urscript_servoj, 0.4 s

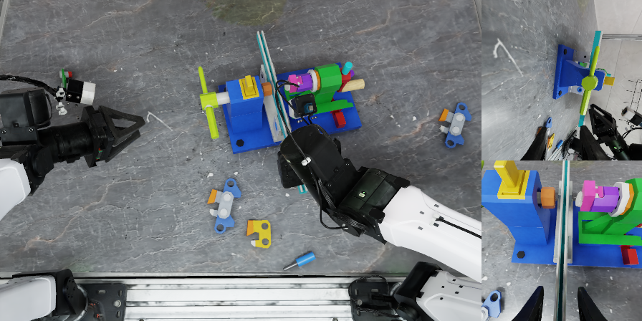R joints 48 74 38 -13 23 25, 271 -101 113, 69 19 -70, 25 -97 -2, 35. L joints 3 78 33 -9 53 -42, 300 188 117, 41 -78 -47, 22 -42 88, 33. Camera 3 6 815, 32 -1 -95, -1 -100 1
servoj([0.8422, 1.2883, 0.6672, -0.2327, 0.3971, 0.4426]) # right
rq_move(161) # right
servoj([0.0595, 1.3613, 0.5746, -0.1540, 0.9220, -0.7386]) # left
rq_move(165) # left

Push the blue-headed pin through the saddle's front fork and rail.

servoj([0.8468, 1.1368, 0.6820, -0.4761, 0.2638, 0.1844]) # right
rq_move(162) # right
rq_move(164) # left
